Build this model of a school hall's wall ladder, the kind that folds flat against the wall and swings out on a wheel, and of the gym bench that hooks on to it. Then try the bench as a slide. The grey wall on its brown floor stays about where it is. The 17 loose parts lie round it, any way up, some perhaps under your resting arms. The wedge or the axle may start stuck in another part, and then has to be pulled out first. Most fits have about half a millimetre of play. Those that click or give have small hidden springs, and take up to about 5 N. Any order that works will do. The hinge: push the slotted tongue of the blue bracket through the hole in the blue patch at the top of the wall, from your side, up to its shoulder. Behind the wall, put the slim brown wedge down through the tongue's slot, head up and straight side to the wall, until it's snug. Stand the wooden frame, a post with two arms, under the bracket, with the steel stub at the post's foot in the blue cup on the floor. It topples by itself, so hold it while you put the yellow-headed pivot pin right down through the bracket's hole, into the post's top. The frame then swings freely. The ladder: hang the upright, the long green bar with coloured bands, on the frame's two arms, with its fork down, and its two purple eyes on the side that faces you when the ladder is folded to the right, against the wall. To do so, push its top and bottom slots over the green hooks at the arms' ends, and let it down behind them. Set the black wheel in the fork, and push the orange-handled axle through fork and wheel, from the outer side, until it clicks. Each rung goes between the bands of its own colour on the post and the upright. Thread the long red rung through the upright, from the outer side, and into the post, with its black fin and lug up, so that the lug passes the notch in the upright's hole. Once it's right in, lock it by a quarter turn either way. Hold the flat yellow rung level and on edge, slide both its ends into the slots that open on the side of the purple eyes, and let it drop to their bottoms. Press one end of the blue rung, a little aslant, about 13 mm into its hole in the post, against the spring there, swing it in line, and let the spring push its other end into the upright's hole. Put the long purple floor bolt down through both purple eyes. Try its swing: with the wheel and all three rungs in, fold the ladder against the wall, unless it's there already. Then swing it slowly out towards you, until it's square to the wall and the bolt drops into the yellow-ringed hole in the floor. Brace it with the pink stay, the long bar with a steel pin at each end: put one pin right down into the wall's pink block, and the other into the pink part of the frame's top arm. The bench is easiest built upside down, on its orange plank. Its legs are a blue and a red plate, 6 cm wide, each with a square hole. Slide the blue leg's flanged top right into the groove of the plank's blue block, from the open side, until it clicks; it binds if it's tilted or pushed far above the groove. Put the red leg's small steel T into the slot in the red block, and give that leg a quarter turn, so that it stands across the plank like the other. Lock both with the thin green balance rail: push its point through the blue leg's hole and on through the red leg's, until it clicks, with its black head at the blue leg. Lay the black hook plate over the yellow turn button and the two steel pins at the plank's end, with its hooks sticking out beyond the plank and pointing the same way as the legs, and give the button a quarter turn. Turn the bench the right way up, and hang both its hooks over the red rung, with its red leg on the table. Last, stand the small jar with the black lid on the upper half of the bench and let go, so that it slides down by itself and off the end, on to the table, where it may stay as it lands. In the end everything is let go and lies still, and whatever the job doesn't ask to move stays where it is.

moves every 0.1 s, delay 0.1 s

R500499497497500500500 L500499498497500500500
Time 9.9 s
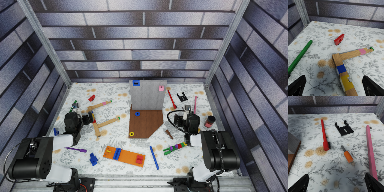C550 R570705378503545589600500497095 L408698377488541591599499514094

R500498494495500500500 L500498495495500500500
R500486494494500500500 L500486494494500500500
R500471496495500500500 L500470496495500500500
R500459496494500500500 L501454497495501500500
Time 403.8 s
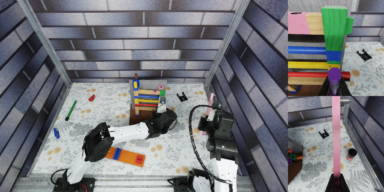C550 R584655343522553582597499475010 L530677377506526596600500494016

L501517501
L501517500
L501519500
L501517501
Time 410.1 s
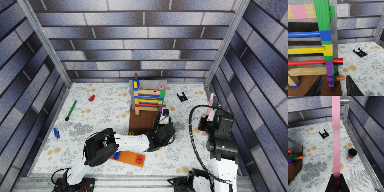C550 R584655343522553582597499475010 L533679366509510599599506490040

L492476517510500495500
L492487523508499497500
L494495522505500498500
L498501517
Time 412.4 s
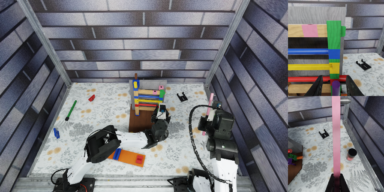C550 R584655343522553582597499475010 L530674374508500600600503492040

L502497502
L501498502
L501498502
L501498502
L501498502
L501498502
L501498502
L501498501
hold
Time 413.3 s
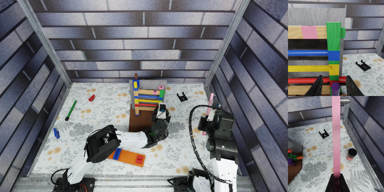C550 R584655343522553582597499475010 L530674374508500600600502492040

hold
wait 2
L501501506
L502501511500500501500
L501501517
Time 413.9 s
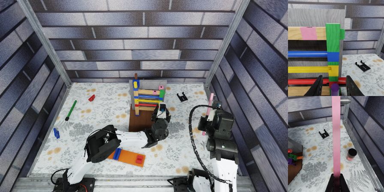C550 R584655343522553582597499475010 L531673375509499600600501491040

L500502518
L500502516
L501504509498500503500
L502504506498500503500
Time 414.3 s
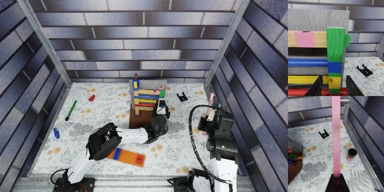C550 R584655343522553582597499475010 L530672381508499600600501493040

L502505506498500503500
L502505508
L500506508
L500505506
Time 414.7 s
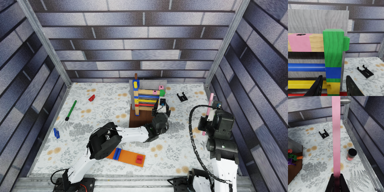C550 R584655343522553582597499475010 L531672383507499600600501493040

L500505504
L501504503499500501500
L501504503
L500505503
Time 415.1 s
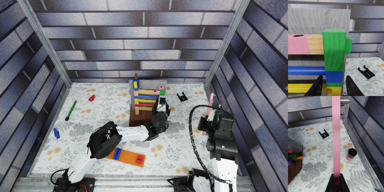C550 R584655343522553582597499475010 L531672384507499600600501493040

L500504502
L500504501
L500503501
L500503501
L500503501
L500503500
L500504500
L500504500
L500504500
L500504500
L500504500
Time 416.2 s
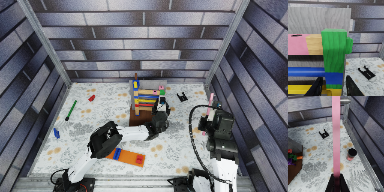C550 R584655343522553582597499475010 L531673385507499600600502493040

L500503500
L500502500
hold
L500501500500500500495
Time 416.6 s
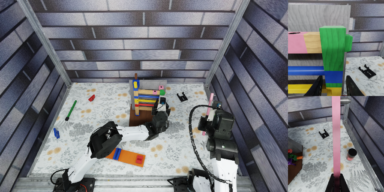C550 R584655343522553582597499475010 L531673385507500600600503493040

L500500500500500499495
L500500500500500499495
L500499500500500499495
L500499500500500499495
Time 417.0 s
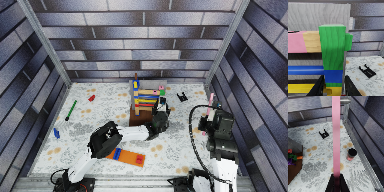C550 R584655343522553582597499475010 L531674385507500600600503493033

L500499500500500499495
L500499500501500499495
L500499500501500499495
L500499500501500499495
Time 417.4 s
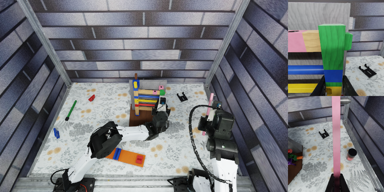C550 R584655343522553582597499475010 L531674385507501600600504493027

L499498500501500499495
L499497500501500499495
L499497500501500499495
L500497499501500499495
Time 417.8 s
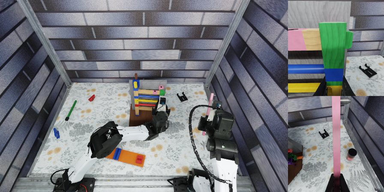C550 R584655343522553582597499475010 L531674385507501600600504493023

L500497499501500499495
L500497499501500499495
L500497499501500499508
L500497499
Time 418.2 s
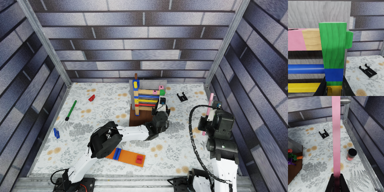C550 R584655343522553582597499475010 L531674385507501600600504493022

L500497499
L500497499
L500497499
L500497499
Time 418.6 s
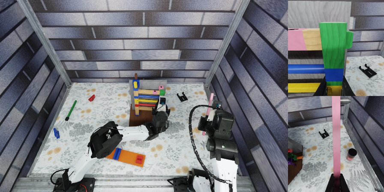C550 R584655343522553582597499475010 L531674385507500600600503493022

L500497499
L500497499
L500498499
L500498500
hold
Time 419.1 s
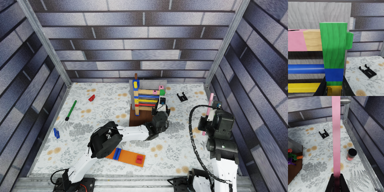C550 R584655343522553582597499475010 L531674385507500600600503493022

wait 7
L499499502500498499500
L498500504500496499500
L499500505500495499500
L500500506500495499500
L499501506499496500500
L499501505499496500500
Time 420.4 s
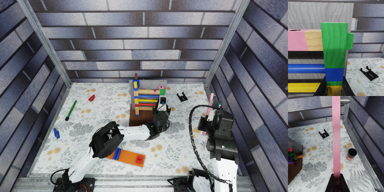C550 R584655343522553582597499475010 L531674386503499600600501497022

L499501505499497501500
L499501505499497501500
L499501505499498501500
L499501504
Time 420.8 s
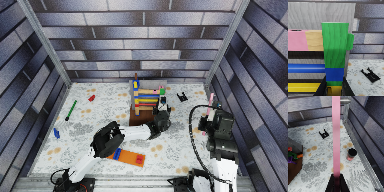C550 R584655343522553582597499475010 L531674387501499600600501499022

L500501504
L500501504499498501500
L500501504
L500501503
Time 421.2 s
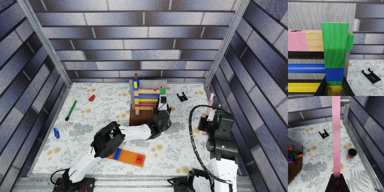C550 R584655343522553582597499475010 L531673387500498600600501500022

L500502503
L500502503
L500502502
L500502502
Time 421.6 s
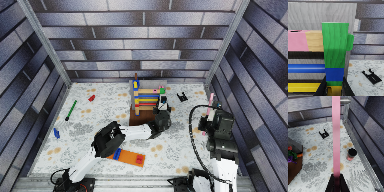C550 R584655343522553582597499475010 L531673388499499600600501501022

L500502502
L500502502
L500502502
L500501502
L500502501
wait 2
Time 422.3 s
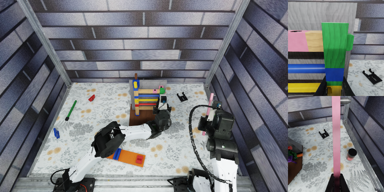C550 R584655343522553582597499475010 L531673388499499600600501501022

hold
hold
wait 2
L501500497499504500500
L503498493500508500500
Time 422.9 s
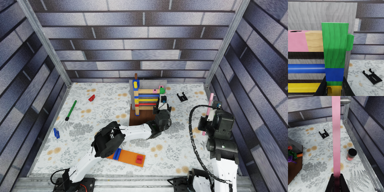C550 R584655343522553582597499475010 L531673388499499600600501501022

L503499488500512500500
L503496483500515500500
L503496480500516500500
L501496479500516500500
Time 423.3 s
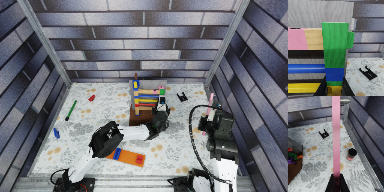C550 R584655343522553582597499475010 L531674385509499600600501491022

L500496478501517500500
L499496477501517500500
L499496477501518500500
L498496476501518500500
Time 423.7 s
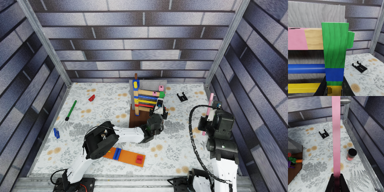C550 R584655343522553582597499475010 L530674380524499597597501476022

L497496476501519501500
L497496475501520501500
L496496475501520501500
L496496475501520501500
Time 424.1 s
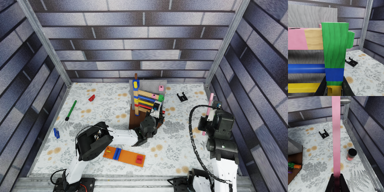C550 R584655343522553582597499475010 L528674374540500592592501460022

L494497475501520501500
L493497475501520501500
L492497476501520501500
L492497476501520501500
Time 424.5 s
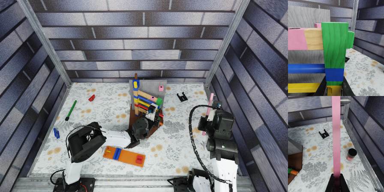C550 R584655343522553582597499475010 L526674368555500584584501445022

L491498477501519501500
L490498478501519501500
L490498478501519501500
L489498479501518501500
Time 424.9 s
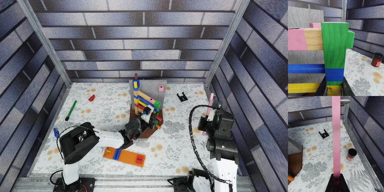C550 R584655343522553582597499475010 L523674364567501574574501433022

L488499479502518500500
L488499480502518500500
L487499480502517500500
L487499481501517501500
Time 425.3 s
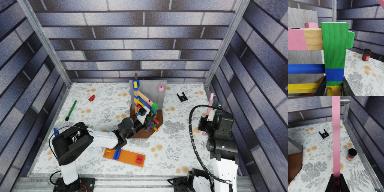C550 R584655343522553582597499475010 L519674360577500564564501423022

L486499481501516501500
L486499482501516501500
L490499485501512500500
L490500486502511500500
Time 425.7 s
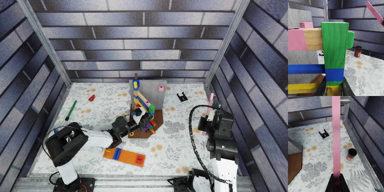C550 R584655343522553582597499475010 L516674357585501553553501415022

L490500487502511500500
L489500486501511500500
L489500486501511501500
L489500487501510501500
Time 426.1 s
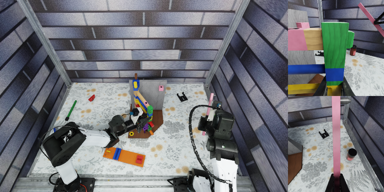C550 R584655343522553582597499475010 L514674356589501546546501411022

L488500487501510501500
L491500488501508500500
L493500490501506500500
L495500491501504500500
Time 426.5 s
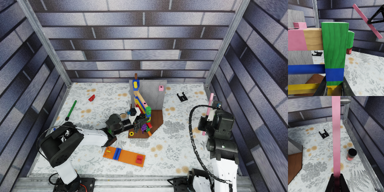C550 R584655343522553582597499475010 L512674355591501541541501409022

L496500491501503500500
L496500492501503500500
L496500492501503500500
L496500492501503500500
L496500492
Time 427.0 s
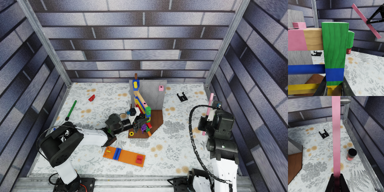C550 R584655343522553582597499475010 L512674355592501540540501408022

L496500492
L497499493
L498499494
L500499495
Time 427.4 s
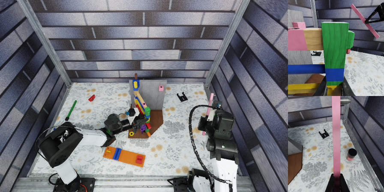C550 R584655343522553582597499475010 L511674354592501539539501408022

L500499495
L500499495
L500499495
L501499495
L501499495
L501499496
L500499497
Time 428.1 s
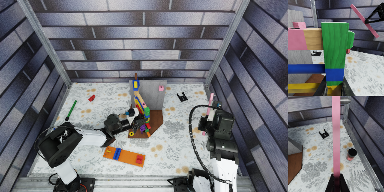C550 R584655343522553582597499475010 L510674354592501539539501408022

L500499497
L500499498
L501499498
L501499498
L501499498
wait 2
L496499497501504500500
L492500495501507500500
L489500492501510500500
L489500491501512500500
L489500491501513501500
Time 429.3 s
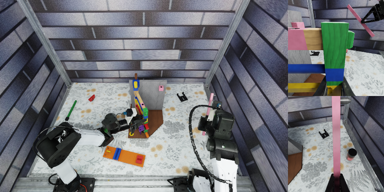C550 R584655343522553582597499475010 L507674352595501532532501405022

L489500492501513501500
L489500493500512501500
L489500494500511500500
L490500495500510500500
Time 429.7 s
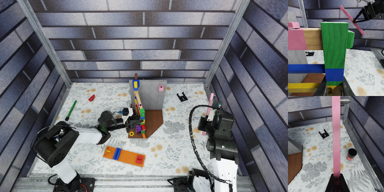C550 R584655343522553582597499475010 L503674351598501521521501402022

L490500495500509500500
L491500496500508500500
L492500497500508500500
L493500497500508500500
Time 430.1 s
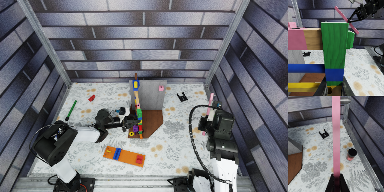C550 R584655343522553582597499475010 L500674350599501514514501401022

L494500498500508500500
L496500498500507500500
L497500499500507500500
L498500500500507500500
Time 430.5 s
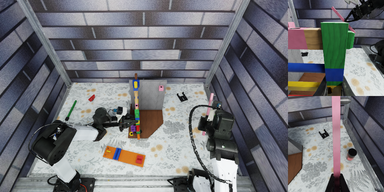C550 R584655343522553582597499475010 L497674350600501509509501400022

L498500500500507500500
L498500500500507500500
L498500500500507500500
L499500500501506500500
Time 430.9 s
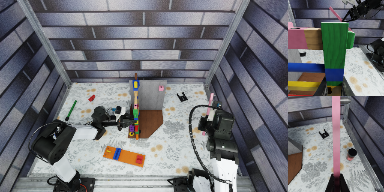C550 R584655343522553582597499475010 L495674350600501505505501400022

L499500500501506500500
L500500501501505500500
L500500501501505500500
L500500501501505500500
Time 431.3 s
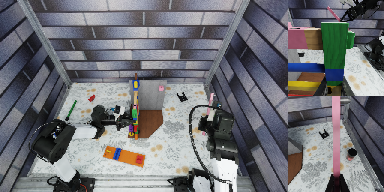C550 R584655343522553582597499475010 L494674350600501502502501400022

L499500501501505500500
L500500501501505500500
L499500501501504500500
L499500501501504500500
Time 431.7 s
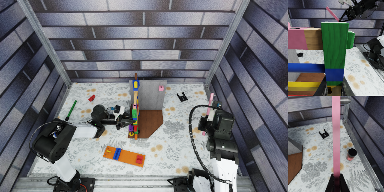C550 R584655343522553582597499475010 L494674350600501500500501400022

L499500502501503500500
L499500502501503500500
L499499502501503500500
L499500502501503500500
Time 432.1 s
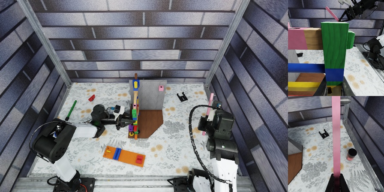C550 R584655343522553582597499475010 L494674350600501500500501400022

hold
hold
hold
hold
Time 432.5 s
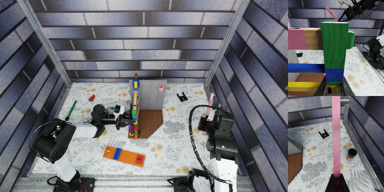C550 R584655343522553582597499475010 L494674350600501499499501400022

hold
hold
hold
hold
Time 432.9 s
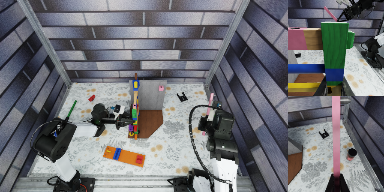C550 R584655343522553582597499475010 L494674350600501497497501400022

hold
hold
R497496505504500503491 L500499501500499500514
R493491510507501506491 L501499502500499500511
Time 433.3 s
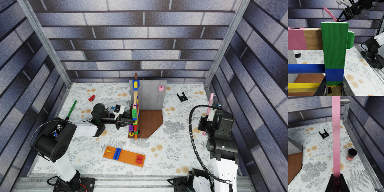C550 R584655343522553582597499475010 L494674350600501496496502400027

R485487517512500511491 L502499503499498500506
R478484521515500515491 L503500504498497500500
R470482524518500521491 L503500505498496500500
R463481526519500526491 L503500505498496500500
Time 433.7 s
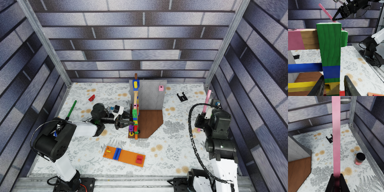C550 R576651348512545588597513480010 L493674349600501493493504400034

R456480526519499532491 L496500504497497500500
R452479526519499536491 L489501502497498500500
R450480525516499539491 L480501503497498501500
R449482524514498542491 L475502501496498501500
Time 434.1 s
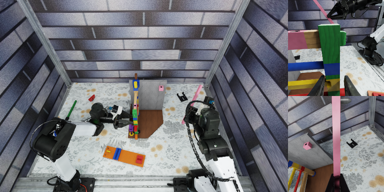C550 R559648354493532595589545492010 L490673350600500493493506400034

R450481523511498544491 L470502498493497502500
R449481523509498545491 L466500497491497502500
R448481523507497545491 L472488497492497502500
R448482523505497545491 L480479498493497502500
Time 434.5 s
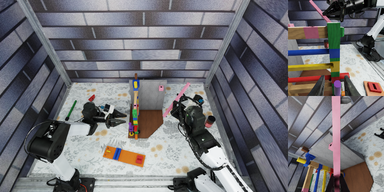C550 R540647361475522594565576500010 L478672351600501494494504400034

R452482522503497543491 L491476496494497501500
R454483522502496541491 L497476497495497501500
R460484520501495536491 L500484500494496501500
R463483519501495533491 L501490503494496501500
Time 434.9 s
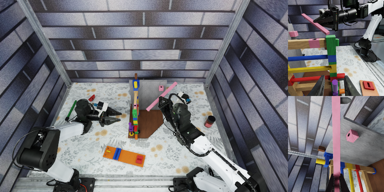C550 R524647368464513592534594500009 L475665349600501493493506400034

R467481516502495529491 L502494504494496501500
R469479514503494527491 L502496504495495501500
R474480511504494522491 L503495504496495501500
R478482509504494519491 L502495504496495501500
